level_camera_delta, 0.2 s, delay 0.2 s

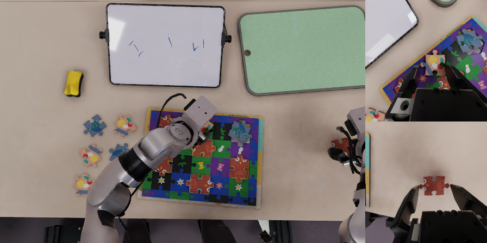R 377 813 138, -8 96 27, 97 1 25, 67. L 33 834 200, 37 84 40, 71 2 -70, 53. Camera 859, -1 97 24, 100 1 0

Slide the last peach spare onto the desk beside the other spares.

R500500500500500500494 L447495499500497497494
